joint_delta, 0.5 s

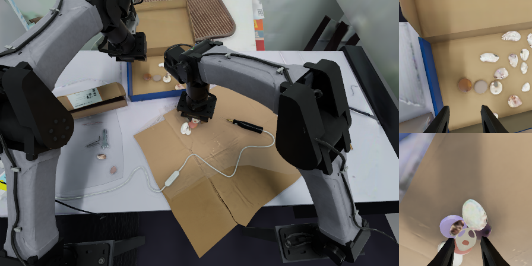R joints 38 137 115 -67 1 56, 364 -22 25, 0 1 -100, -31 -95 -1, 34. L joints -16 142 138 -62 1 -12, 554 153 104, 38 -11 -92, -10 -99 8, 40. Camera 61 7 564, 42 -6 -90, -7 -100 3

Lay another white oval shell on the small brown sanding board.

R500506501505500500490 L500500500500500500499
